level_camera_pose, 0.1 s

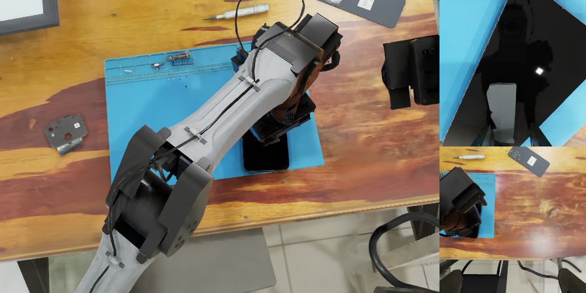R 228 533 292, -6 89 45, 99 -1 16, 92. L 75 817 335, 0 100 0, 85 0 53, 39. Camera 838, -2 94 35, 100 2 0
R557633323494589545599499516092 L519704334500600500585500553039

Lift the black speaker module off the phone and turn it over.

L518705333499600499585501553036
